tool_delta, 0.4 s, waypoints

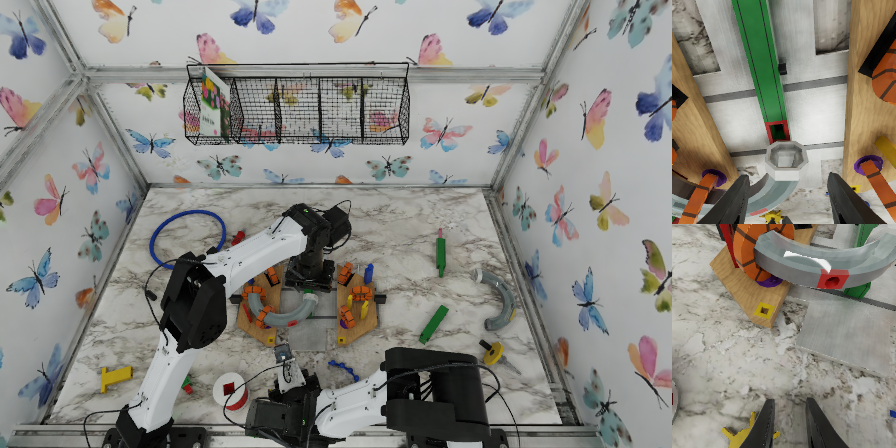R -99 848 261, -25 63 74, 94 -2 34, 25. L -58 791 440, -3 100 -2, 99 2 -16, 58. Camera 883, 0 78 63, 100 0 0

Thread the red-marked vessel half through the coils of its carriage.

R500500500500500500501 L499500522500499499501
